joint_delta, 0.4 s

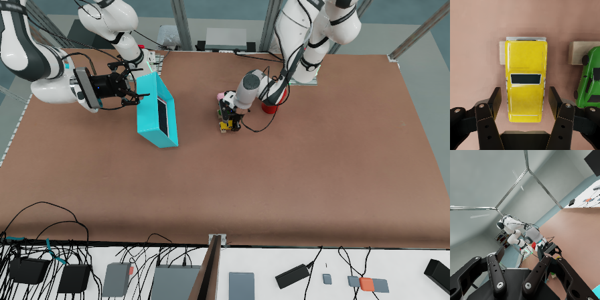R joints 3 -6 -6 -137 81 82 -88, 417 -260 419, -15 99 0, 70 11 -71, 81. L joints -47 28 -2 -126 -12 162 39, 381 65 27, 4 -19 -98, -98 -20 0, 65. Camera 840 28 931, -32 0 -95, -2 100 1

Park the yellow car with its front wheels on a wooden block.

R500500500500500500500499 L497446507483509464491499
